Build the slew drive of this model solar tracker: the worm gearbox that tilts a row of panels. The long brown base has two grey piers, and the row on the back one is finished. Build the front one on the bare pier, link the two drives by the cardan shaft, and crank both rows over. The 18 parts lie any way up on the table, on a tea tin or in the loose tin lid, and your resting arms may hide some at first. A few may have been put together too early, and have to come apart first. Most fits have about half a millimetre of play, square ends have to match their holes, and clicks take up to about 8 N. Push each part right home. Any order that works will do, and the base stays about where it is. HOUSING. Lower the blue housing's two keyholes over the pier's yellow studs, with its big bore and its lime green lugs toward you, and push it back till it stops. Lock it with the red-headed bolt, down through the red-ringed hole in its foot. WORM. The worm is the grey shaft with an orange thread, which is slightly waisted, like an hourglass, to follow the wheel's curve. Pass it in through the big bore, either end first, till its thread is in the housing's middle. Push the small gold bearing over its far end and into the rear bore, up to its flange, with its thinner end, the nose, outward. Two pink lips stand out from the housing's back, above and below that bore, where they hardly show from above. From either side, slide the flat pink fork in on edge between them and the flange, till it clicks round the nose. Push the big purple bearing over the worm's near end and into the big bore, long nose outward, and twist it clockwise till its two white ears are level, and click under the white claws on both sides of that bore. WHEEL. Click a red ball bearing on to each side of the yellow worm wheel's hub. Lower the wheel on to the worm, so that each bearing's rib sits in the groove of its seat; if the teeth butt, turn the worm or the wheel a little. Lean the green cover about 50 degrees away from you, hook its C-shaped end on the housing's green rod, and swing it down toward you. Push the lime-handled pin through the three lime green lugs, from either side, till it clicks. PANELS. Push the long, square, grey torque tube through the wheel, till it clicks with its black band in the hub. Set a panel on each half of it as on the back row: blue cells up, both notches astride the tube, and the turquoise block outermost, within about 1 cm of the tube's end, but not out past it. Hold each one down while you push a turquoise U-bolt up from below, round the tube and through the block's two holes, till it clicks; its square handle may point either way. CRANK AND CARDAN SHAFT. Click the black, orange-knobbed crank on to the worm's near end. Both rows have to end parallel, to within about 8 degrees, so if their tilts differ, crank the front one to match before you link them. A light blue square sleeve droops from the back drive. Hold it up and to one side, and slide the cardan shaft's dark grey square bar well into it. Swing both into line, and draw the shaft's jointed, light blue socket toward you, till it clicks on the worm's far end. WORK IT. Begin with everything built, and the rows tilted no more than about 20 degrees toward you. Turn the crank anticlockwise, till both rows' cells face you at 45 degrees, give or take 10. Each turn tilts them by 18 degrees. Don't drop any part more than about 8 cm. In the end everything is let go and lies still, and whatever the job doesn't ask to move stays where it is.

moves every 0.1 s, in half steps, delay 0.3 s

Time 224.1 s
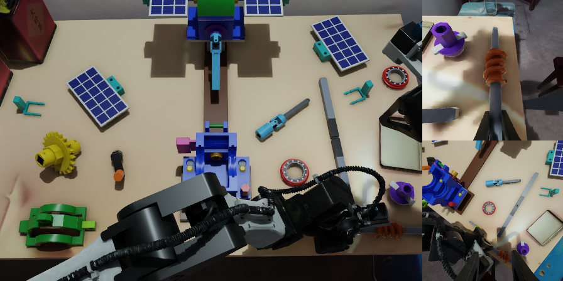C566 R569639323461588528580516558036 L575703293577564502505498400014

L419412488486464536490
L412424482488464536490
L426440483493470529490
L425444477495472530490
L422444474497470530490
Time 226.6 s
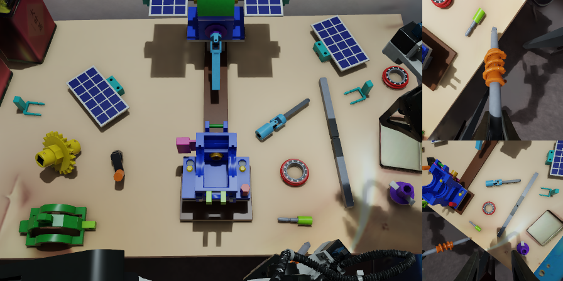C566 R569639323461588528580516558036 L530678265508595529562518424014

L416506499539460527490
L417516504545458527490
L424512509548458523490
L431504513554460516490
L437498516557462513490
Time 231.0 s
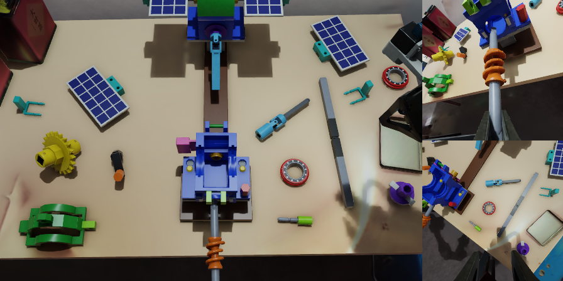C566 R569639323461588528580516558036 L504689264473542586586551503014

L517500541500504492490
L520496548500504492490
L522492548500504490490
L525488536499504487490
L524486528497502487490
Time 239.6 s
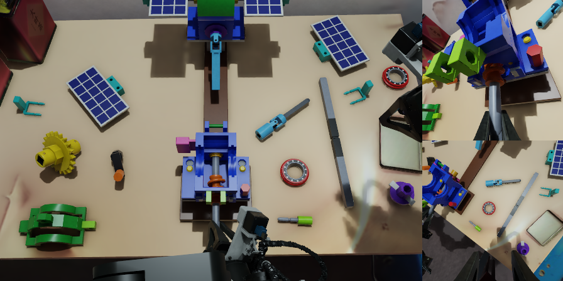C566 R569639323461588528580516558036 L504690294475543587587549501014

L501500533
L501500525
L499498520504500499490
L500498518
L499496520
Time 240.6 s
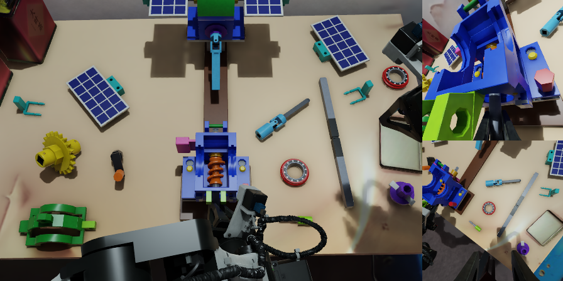C566 R569639323461588528580516558036 L504690303475543587587549501014

L501502494
L501502496
L501502496
L501502496
L501502496
L501502496
L501502496
L501502496
hold
R500500500500500500516 L498504500502500500520
R500500500500500500516 L498508502506500499520
R507506504494506501509 L498508502506500501516
R515514507487514501500 L500510502
R524524512481522502500 L498514500
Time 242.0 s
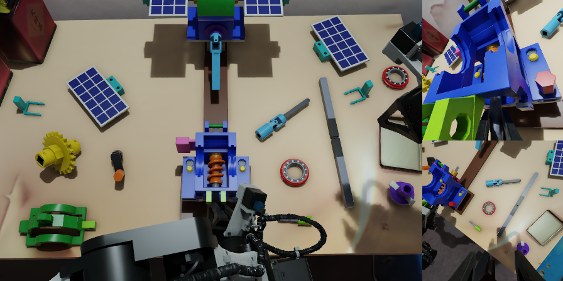C566 R569639323461588528580516558048 L504689304475543587587549502024

R533526518475530501500 L500516500
R540530521471536500500 L500516498
R545534520469540499500 L500516498
R550540515467542499500 L500516498
R551542511465544500500 L498516498
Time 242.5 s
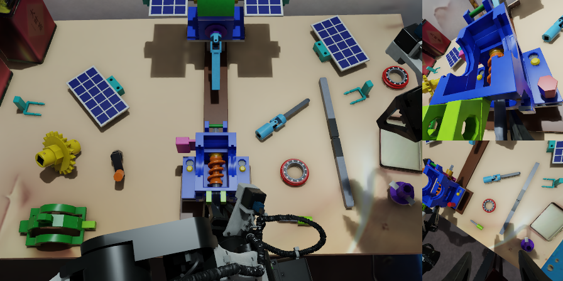C566 R572643324462589523584523549052 L504688304475540588588548503032

R551544510464546498500 L500512498
R550546507462546497500 L502506498
R549548503462546497500 L504502501
R549548499462544497500 L504500499
R550550495460544497500 L504500499
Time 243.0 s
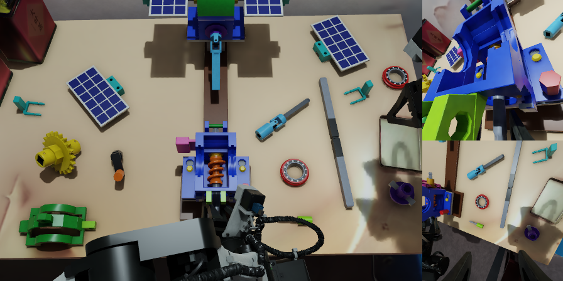C566 R580651328465592514592532521052 L504690304474540588587550503032

R549552491460544495500
R548554486458544495500
R547556482458544495500
R548556480456544494500
R547558476456544494500
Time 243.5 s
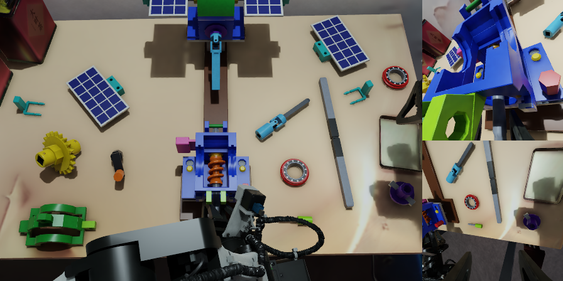C566 R588661329466594503593534488052 L504690304474540588587550503032

R544560471454544494500
R542562467454544494500
R541564464454542494500
R538564459452542493500
R535566455452540493500
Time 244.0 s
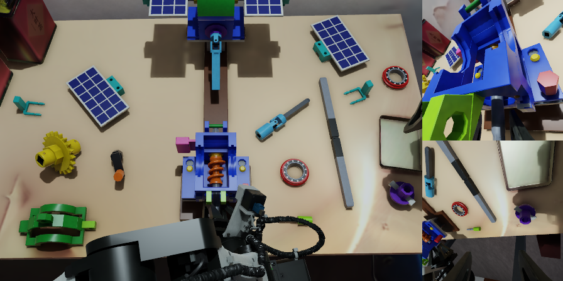C566 R596672328465593491586528457052 L504690304474540588587549503032

R532566450452538493500
R522564448456534494500
R516558448461528493500
R508546455468520495500
R508530467477512495500
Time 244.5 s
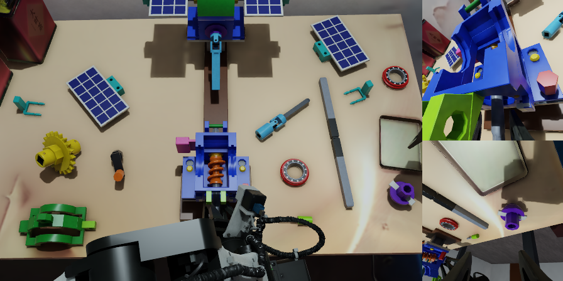C566 R602686324463591480572514432052 L504690304474540588587549503032

R508518475483506494500
R507512479487504495500 L501498494
R507510479489502495500 L502496490
R507510479488500497500 L504494484
R507510479488500497500 L500494484
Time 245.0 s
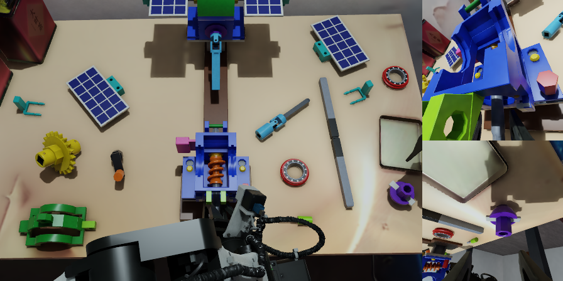C566 R603691320461588474564506424052 L504690304474540588587549503032

R504510480488500497500 L494492482
R502506484492500498500 L490494481497496503500
R500500490 L487496487497496505500
R499496494 L487496487497496505500
R497496495 L487496485497496505500
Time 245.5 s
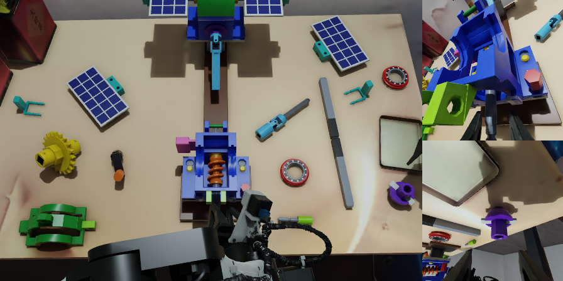C566 R604693318462588471564502423052 L507689302477540589588547502032

R497496495 L488496481497498505500
R497496495 L490494479497498505500
R497496495 L487496485496498507500
R497496497 L485498493497496505500
R498498498 L482500496497496505500
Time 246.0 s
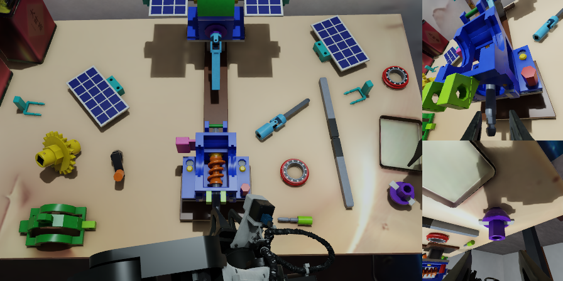C566 R604693318463588470564501423052 L508688299477540588588547502032

L482500498497496505500
L484500498497496505500
L484500498497496505500
L486500499499498506500
L490500500
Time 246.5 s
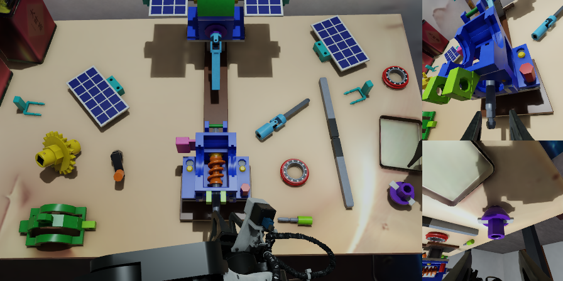C566 R604693318463588470564500423052 L508688298477541588588547502032

L494500501
L496500501
hold
L499498496
L500496490
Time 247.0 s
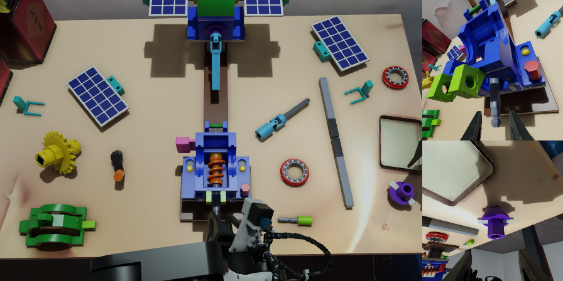C566 R604693318463588470564500423052 L506687297475541588587549502032

L501492486498498500500
L504488482
L507484479496500499500
L507482479496500501500
L505474479494500501500
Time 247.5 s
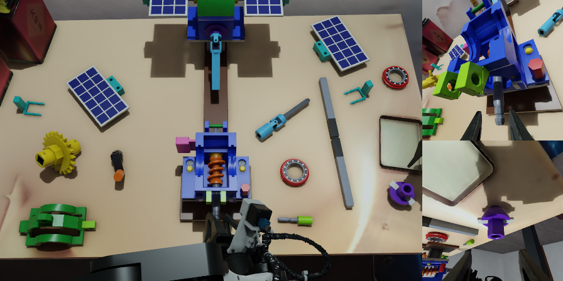C566 R604693317463588470564500423052 L505687297474541587587550503032

L505468479492498498500
L501460476490498498500
L502448474489496495500
L500436471489496495500
L493432470486494497500
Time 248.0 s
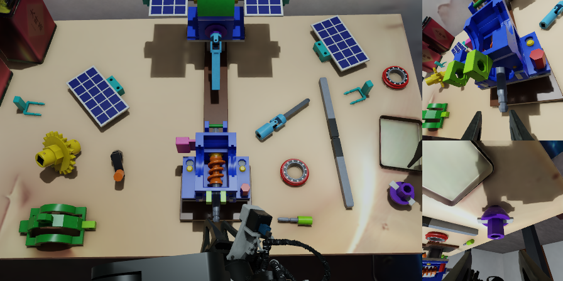C566 R604693317463588469564500423052 L504686293471543586585553502032

L479426465484492500500
L468422460479490503500
L451414462473486508500
L436410467467482511500
L422416484460480515500
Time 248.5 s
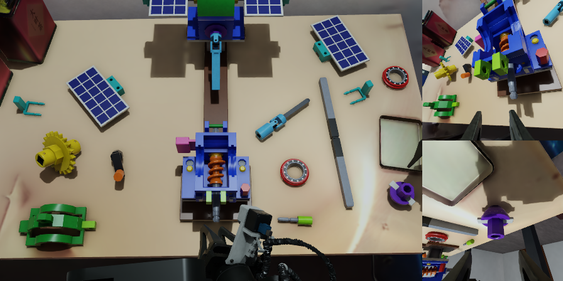C566 R604693317463588469564500423052 L503678288468550581585553501032

L416424499455478518500
L413440523449480517500
L414452534445482516500
L421464542444488510500
L430470546444494504500
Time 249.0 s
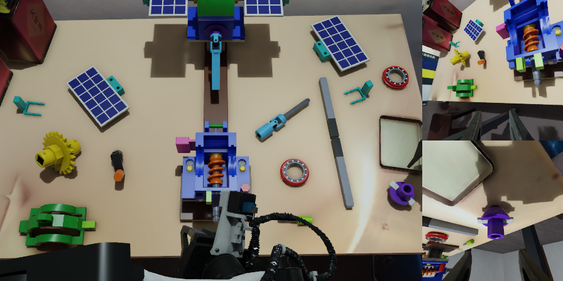C566 R604693317463588469564500423052 L494663286458564565584554500032

L450478530455502500500
L454480533458506495500
L455482537459510489500
L458482540462510485500
L454480549466508478500
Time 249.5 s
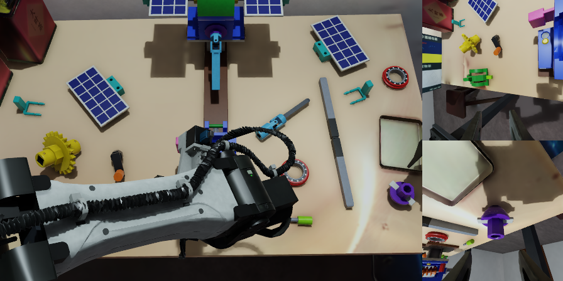C566 R604693317463588469564500423052 L481657297450577538583556496032

L458480550469512473500
L463480547472514471500
L457478544477516466500
L454476541478520462500
L457476537482520461500
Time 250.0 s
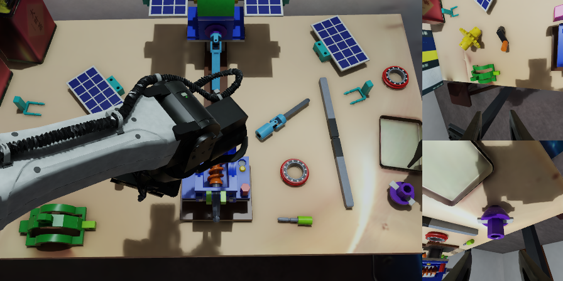C566 R604693317463588469564500423052 L469654306455587519586548486032

L454472533487522458500
L451472526489524457500
L456474521493526457500
L455468517498528452500
L457468511503530449500
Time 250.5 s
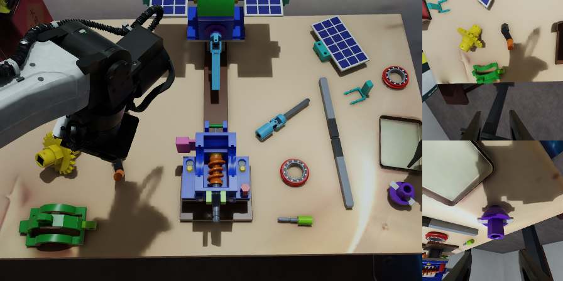C566 R604693317463588469564500423052 L455649313471595505593530478032

L470472507506528456500
L475470511516530455500
L481472512521532453500
L491476512522528458500
L492474525530528460500
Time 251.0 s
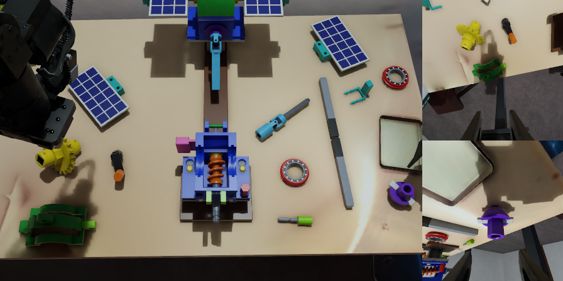C566 R604693317463588469564500423052 L440644314493600501596507472032

L500478529536530461500
L504480530537528465500
L502476537540526468500
L509476543542526470500
L509478543543524473500
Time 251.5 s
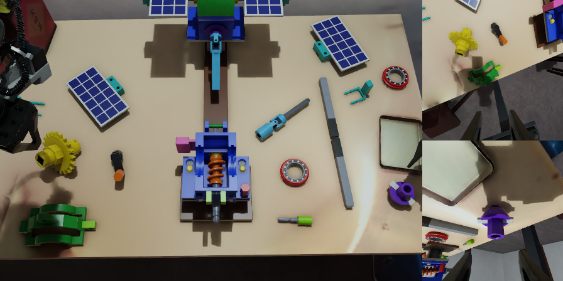C566 R604693317463588469564500423052 L433642312513599505593489464032

L512478540538520478500
L513478542539520480500
L514476546541520481500
L512478546543518481500
L512476540538516484500
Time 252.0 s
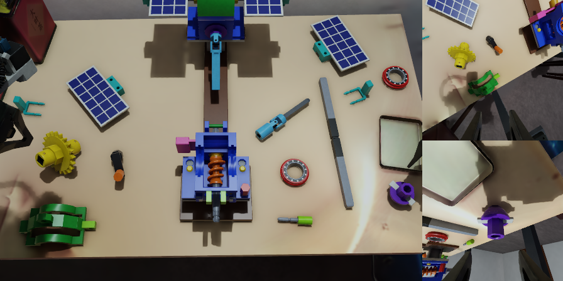C566 R604693317463588469564500423052 L431641315526595514588482456032

L512474536533514489500
L513474532528512492500
L512476529526510494500
L510476527524508493500
L510478527524508493500
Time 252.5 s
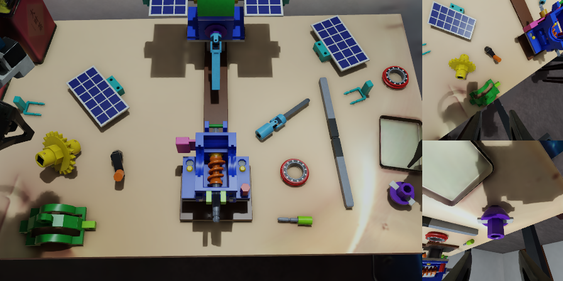C566 R604693317463588469564500423052 L432641317533592520584481450032

L507480524522506495500
L504486519515504495500
L501494513509502498500
L500498508
hold
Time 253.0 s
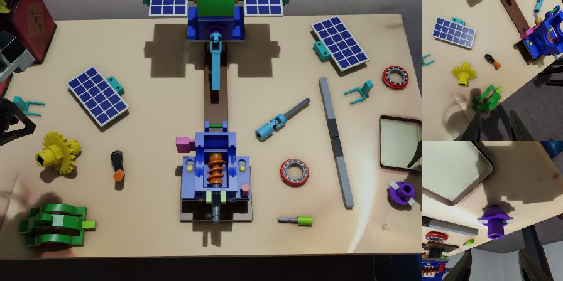C566 R604693317463588469564500423052 L433639319536589526582483446032

hold
hold
hold
hold
hold
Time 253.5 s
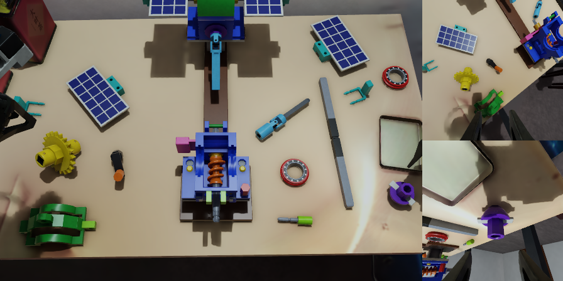C566 R604693317463588469564500423052 L433638321537588529581484444032

hold
R493514494498500502500
R486526489497498503500
R483540484
R481548485
R483546492
R484548496
R484548496
R483548494
R481546494
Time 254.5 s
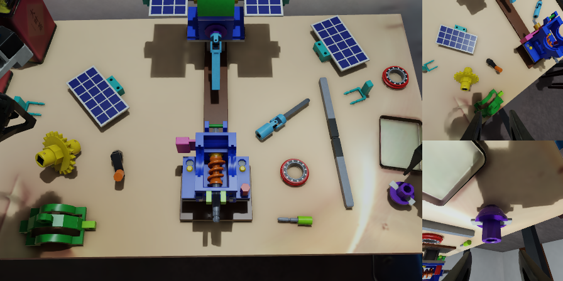C566 R602696314462587468564500423052 L433638321537588529581484444032

R484538496
R482536498
R480538496
R479540493
R480536496
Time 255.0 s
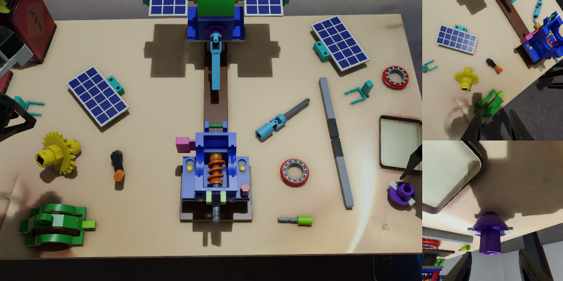C566 R602699313462587469564500423052 L433638321537588529581484444032

R482532498
R484526498
R484526498
R484524498
R484524498
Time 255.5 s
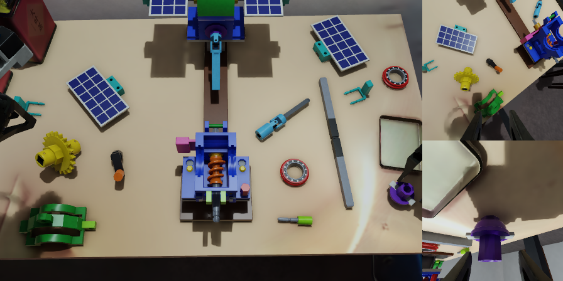C566 R601701313463588469564500423052 L433638321537588529581484444032

R486520499
R491512502
R495504503
hold
hold
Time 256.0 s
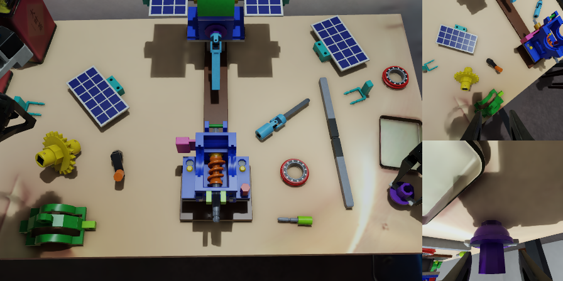C566 R600704312462587468565499424052 L433638321537588529582484444032

hold
hold
R500500498500500500460
R500500498500500500460
R500500498500500500467
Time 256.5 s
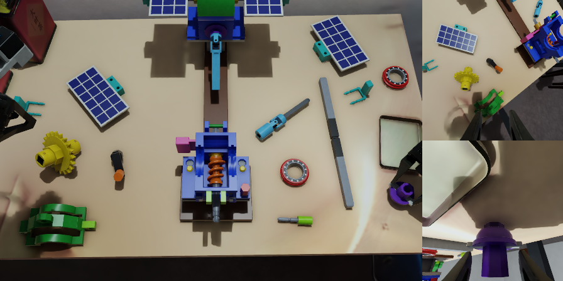C566 R599705313462587469564500423052 L433638321537588529582484444032

R500500498500500500476
R500500498500500500476
R500500498500500500476
hold
hold
